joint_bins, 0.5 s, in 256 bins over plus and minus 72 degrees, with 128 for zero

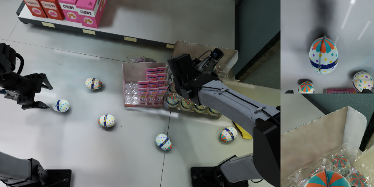R joints 28 93 53 -19 60 56, 370 -282 148, 63 -65 -43, -72 -69 -1, 49. L joints 13 96 67 -66 23 -76, 278 304 97, 0 -40 -92, 100 0 1, 74. Camera 0 -4 785, 39 -4 -92, -2 -100 3

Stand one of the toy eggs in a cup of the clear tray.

128 131 125 135 129 128 116 128 128 128 128 128 128 205
